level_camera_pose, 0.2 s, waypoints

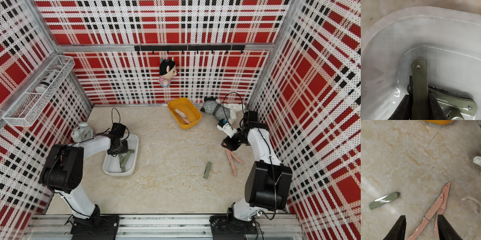R 233 745 467, -35 87 34, 71 1 70, 42. L -352 866 491, -19 92 34, 96 11 24, 22. Camera 902, 0 77 64, 100 0 0
R558686367465587534571501570042 L412716373481592534596511524022

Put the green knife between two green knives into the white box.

R558686367465587534571501571042 L412716373482592534596510525009
